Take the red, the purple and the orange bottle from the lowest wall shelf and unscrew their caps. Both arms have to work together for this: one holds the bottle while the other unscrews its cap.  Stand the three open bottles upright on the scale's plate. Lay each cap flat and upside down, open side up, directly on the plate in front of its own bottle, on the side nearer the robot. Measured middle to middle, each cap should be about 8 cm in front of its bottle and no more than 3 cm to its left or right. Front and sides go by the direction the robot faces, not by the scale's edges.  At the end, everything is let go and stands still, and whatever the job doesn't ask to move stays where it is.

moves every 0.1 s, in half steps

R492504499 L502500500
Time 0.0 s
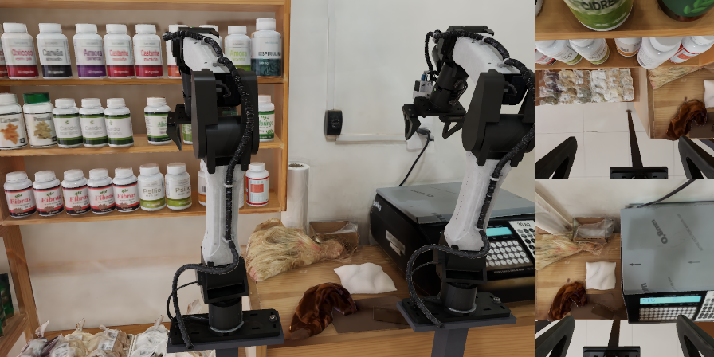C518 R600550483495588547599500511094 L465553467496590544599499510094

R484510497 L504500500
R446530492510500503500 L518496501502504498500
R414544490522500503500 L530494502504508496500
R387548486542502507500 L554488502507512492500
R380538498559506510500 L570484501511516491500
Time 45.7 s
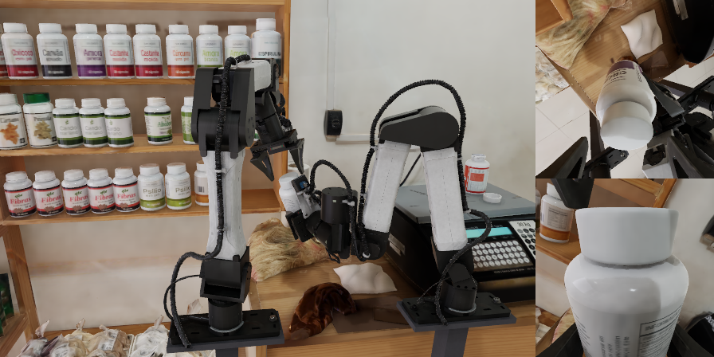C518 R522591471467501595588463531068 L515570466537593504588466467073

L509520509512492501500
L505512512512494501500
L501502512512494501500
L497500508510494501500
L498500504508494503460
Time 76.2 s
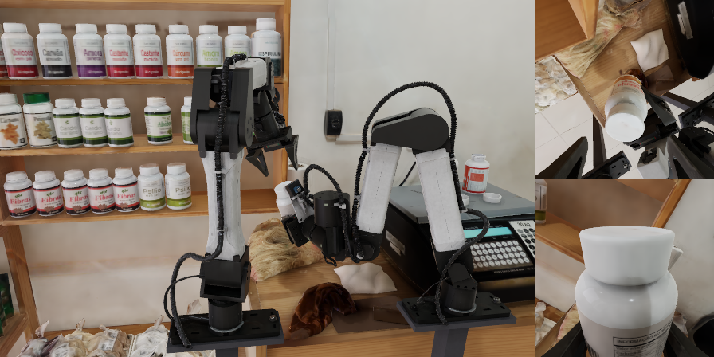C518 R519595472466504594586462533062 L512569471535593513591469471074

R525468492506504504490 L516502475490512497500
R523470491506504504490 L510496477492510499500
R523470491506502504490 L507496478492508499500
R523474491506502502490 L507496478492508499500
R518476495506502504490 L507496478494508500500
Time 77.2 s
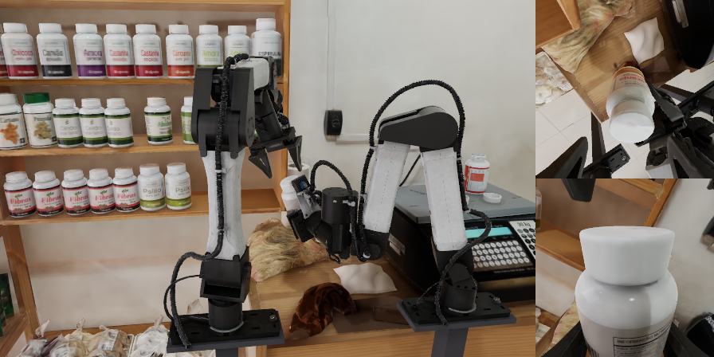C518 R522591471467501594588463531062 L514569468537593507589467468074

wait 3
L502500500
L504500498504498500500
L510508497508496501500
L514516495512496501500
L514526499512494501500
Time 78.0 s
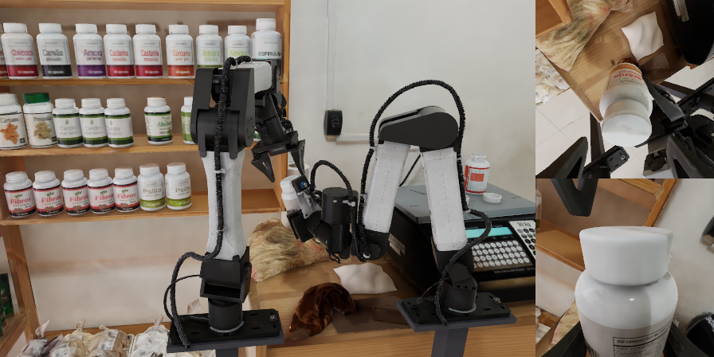C518 R522591471467501594588463531062 L516571466537593505588467467074

L511526509516492501500
L507518516516490501500
L503512518514490501500
L499502518514492503500
L495498514512492503500
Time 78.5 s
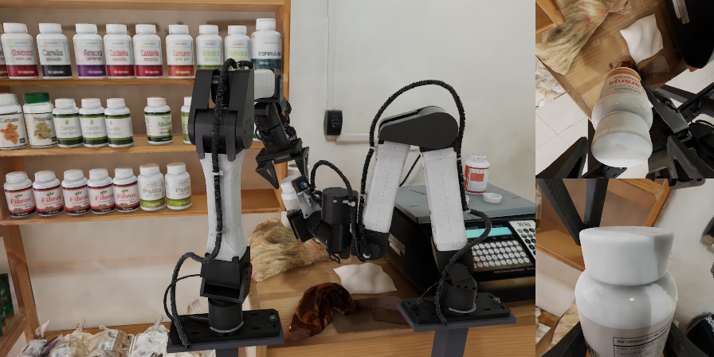C518 R522591471467501594588463531062 L518575466538592507588467467074

L493498510510492503460
L491498507510492505460
L492498505510494503460
R496504500 L496498502508494501460
R496504500 L496498502506494500460
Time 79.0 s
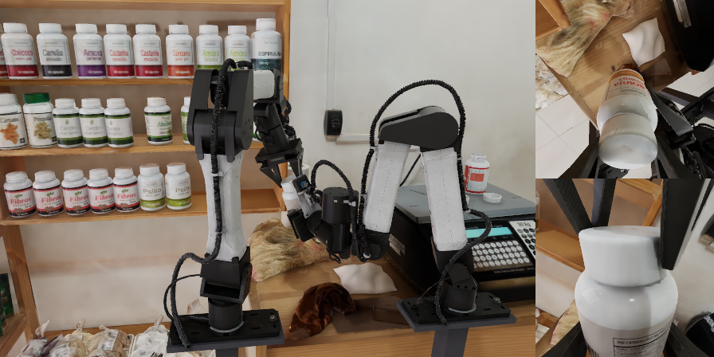C518 R523591471468500595588463530062 L517575467537592510589468468048

R498504500 L496498504506496502460
L498498504500486500490
L500498504494476498490
L500498506480440493490
L500498506467408488490
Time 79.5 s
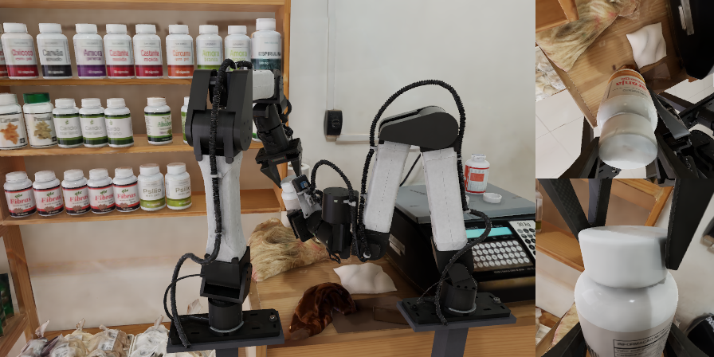C518 R522591471467500594588463531062 L517575467536593512592467477048

L500498506457384483490
L500498506451370481490
L500498506449364481490
L498500506447362480490
L498500506447360478490
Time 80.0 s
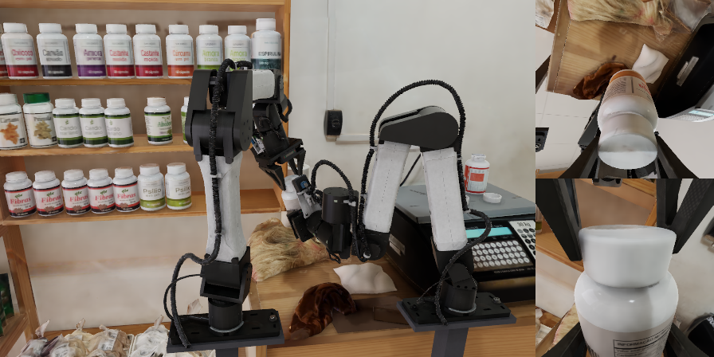C518 R522591471466500594588464531062 L518575467536593513571464561048

L498500506447360478490
L498500506447362480490
L498500506447364480490
L496496504457390483490
L492490503467416488490
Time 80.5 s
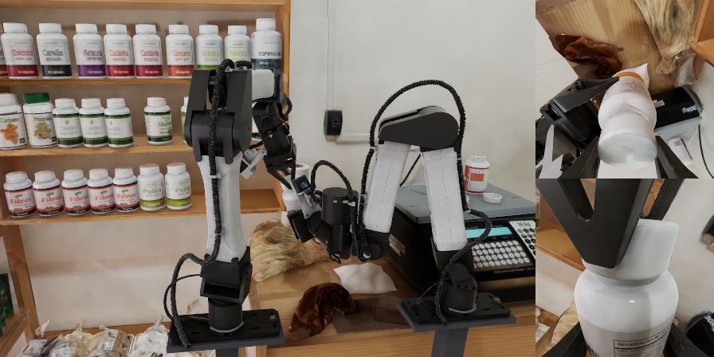C518 R523591471468501595588463530062 L518574468535592514503483599048

L486476499478448493490
R496496500 L480460495486470497490
R496496500 L480456495492486497490
R496496500 L482464497494492500490
R496496500 L487484491490496501490
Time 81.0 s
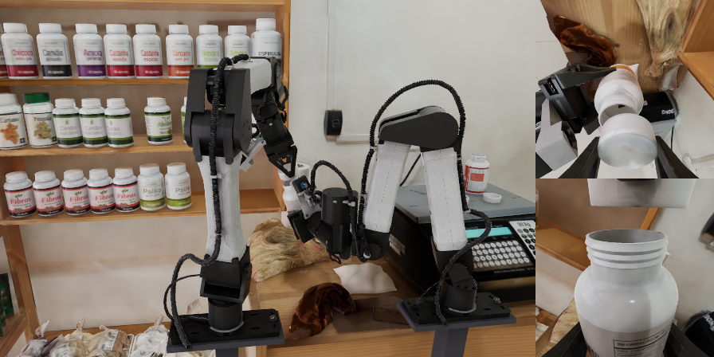C518 R523591471468501595588462530062 L516567469536592519486485598048

R496496500 L491498485486498501490
R496496500 L491502487488498501490
R496496500 L493504491488498501490
R496496500 L492504493490500501490
R498498500 L492504493490500501490
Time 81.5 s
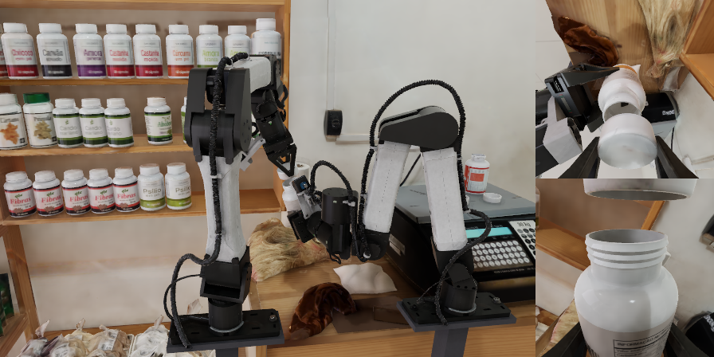C518 R523591471468501595588462530062 L516567468535592517485487598048

L494504494490500501490
L498506496492500499490
L500504496
hold
hold
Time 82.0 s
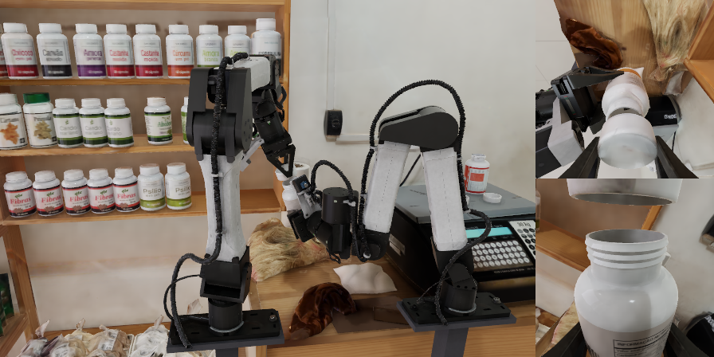C518 R522591471467501595588463530062 L515567467535593514484491598048

hold
hold
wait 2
R508498507 L500498502
R515496511
R550488535498504504490 L498492502
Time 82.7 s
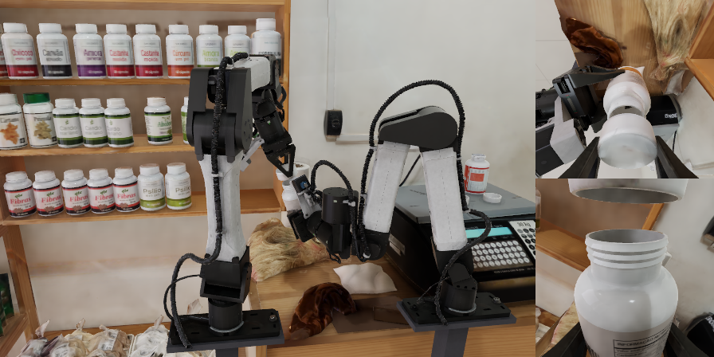C518 R523591472467501594588463531062 L515567467535593514485491598048

R586482556497510508490 L496488500
R623474572495516516490 L496490498
R635474577493518522490 L496492496
R633482575490516525490 L498498494
R629492573486514527490 L498498496
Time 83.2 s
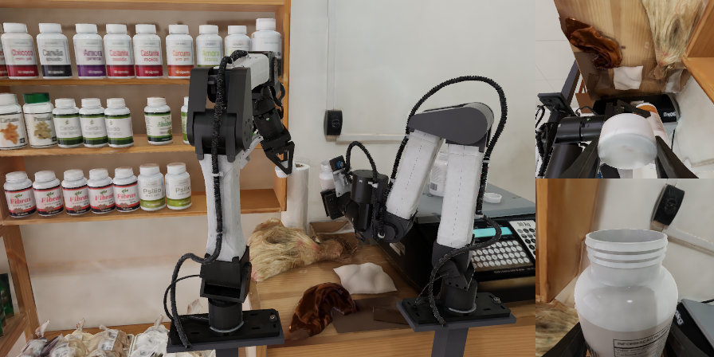C518 R550584490485498599595474514062 L515565468535592514485491598048

R626502568484510527490
R624508566484510527490
R624516562482508527490
R620520562482506527490
R618512564486502527490
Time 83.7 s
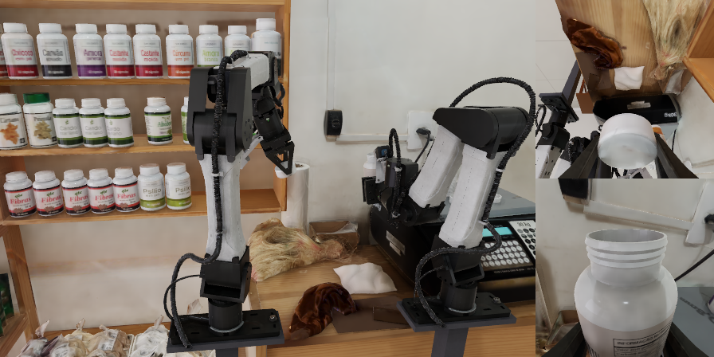C518 R582584506504504600599488497062 L514565467535593514485491598048

R614498570492500526490
R609492573497492520490
R607500573497488516490
R584512560497484512490
R557516546499482510490
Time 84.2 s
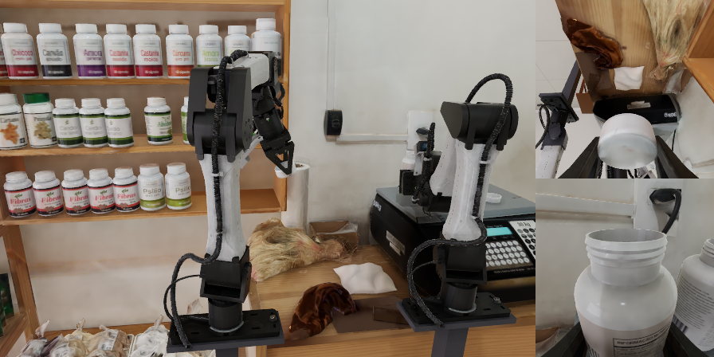C518 R611586519510509599599496490062 L514565467535593514485491598048

R518518527502482506490 L504498502506504500490
R495512516506484504490 L510496503510508499490
R487496509510488505490 L528494508526522498490
R490496505510492505490 L545490515542534495490
R494496504506496504490 L571484525563550490490
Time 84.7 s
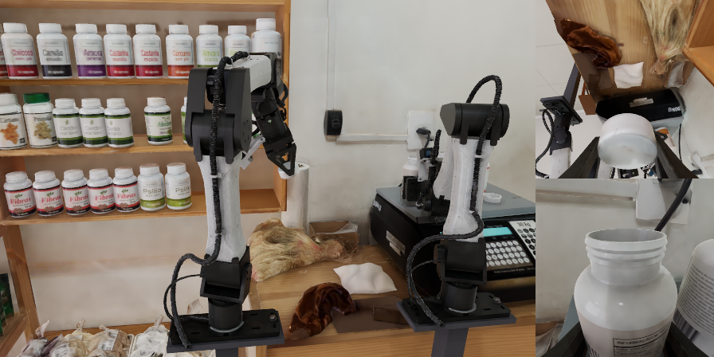C518 R612591522503509600600498497062 L518566467537591517495483598048

R496496502506498504490 L588476536577562485490
R496496502 L605468551588568480490
R498496502 L616464562592570476490
R500496500 L624458568596570474490
R500496500 L626450568598570470490
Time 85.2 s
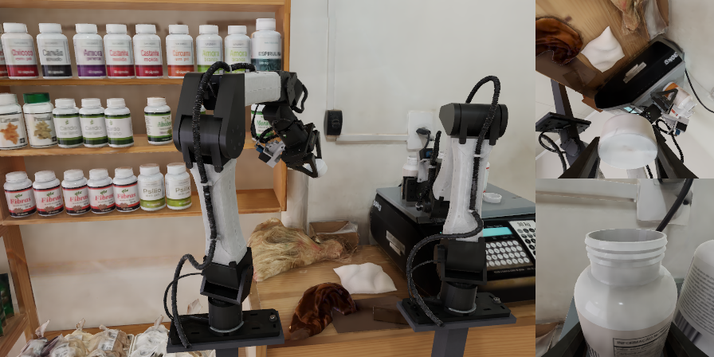C518 R611591522503508600600498498062 L536566472557576533529445578048

R500496500 L628440567600570469490
R498496500 L628434565602568467490
R500496500502500502526 L630438563602568467490
R500496500502500500526 L628446559602566469490
R501492490500500500521 L623448550604564469490
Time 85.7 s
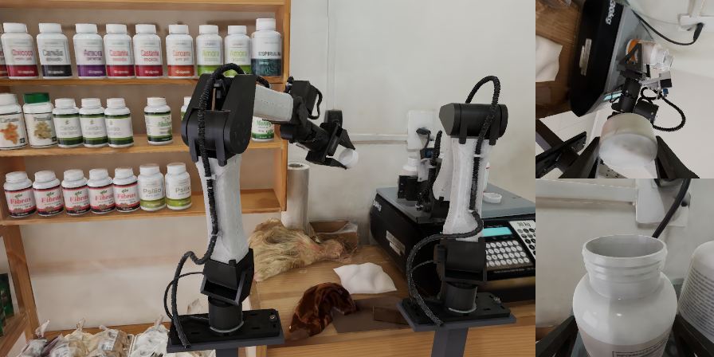C518 R611590522502506600600500498087 L556562482581548535539413528048

R499494482 L617442544608562467490
R499484452 L612440537613560465490
R497474424 L606442531617556464490
R498470404494498502500 L601442525621552464490
R501472402492498505500 L595434520627550462490
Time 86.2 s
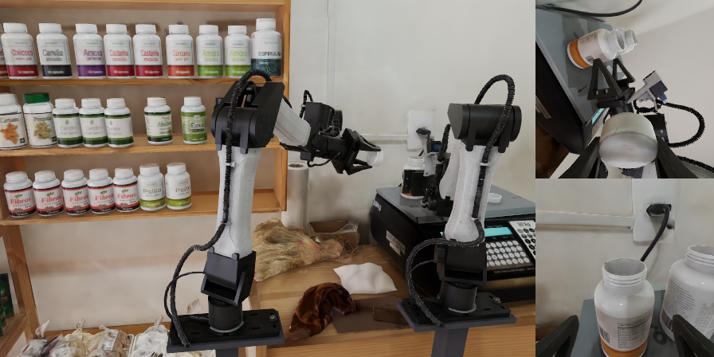C518 R611582514502501600600499498087 L573564490595523523528407475048

R500480410480490529500 L589426516633546459490
R498490416471482550500 L583420512639542455490
R491498421461472578500 L578430501644536451490
R481508427451464597500 L575440493646532452490
R468500432449456611487 L565450482640524449490
